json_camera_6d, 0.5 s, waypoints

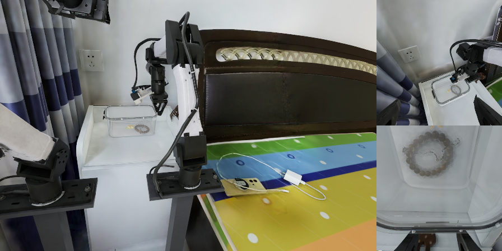R -133 -66 866, -6 89 46, -34 -45 83, 45. L -271 -298 533, 0 -2 100, 99 15 0, 92. Camera 431, 14 -89 -44
{"right": {"position": [-0.133, -0.066, 0.866], "rotation": [-0.940, 0.103, -0.326, -0.336, -0.451, 0.827], "gripper": 0.045}, "left": {"position": [-0.271, -0.298, 0.533], "rotation": [0.154, -0.988, -0.018, 0.988, 0.154, 0.005], "gripper": 0.092}}

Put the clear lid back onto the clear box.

{"right": {"position": [-0.130, -0.062, 0.866], "rotation": [-0.941, 0.119, -0.316, -0.335, -0.457, 0.824], "gripper": 0.000}, "left": {"position": [-0.271, -0.298, 0.534], "rotation": [0.146, -0.989, -0.021, 0.989, 0.146, 0.012], "gripper": 0.092}}
